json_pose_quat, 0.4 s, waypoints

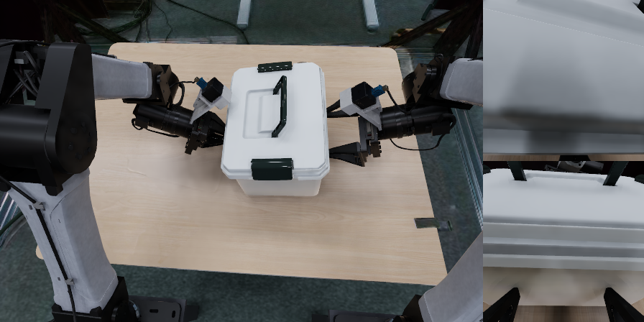R 351 -123 95, 2 91 -42, 100 -1 3, 86. L 346 60 66, -10 -92 -37, -97 1 26, 0. Camera 45 6 584, 44 6 -90, 7 -100 -4
{"right": {"position": [0.351, -0.123, 0.095], "rotation": [0.371, -0.594, -0.596, -0.392], "gripper": 0.086}, "left": {"position": [0.346, 0.060, 0.066], "rotation": [0.467, 0.632, -0.534, 0.312], "gripper": 0.000}}

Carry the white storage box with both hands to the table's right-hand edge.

{"right": {"position": [0.348, -0.134, 0.077], "rotation": [0.372, -0.601, -0.601, -0.373], "gripper": 0.085}, "left": {"position": [0.346, 0.063, 0.066], "rotation": [0.489, 0.618, -0.522, 0.326]}}
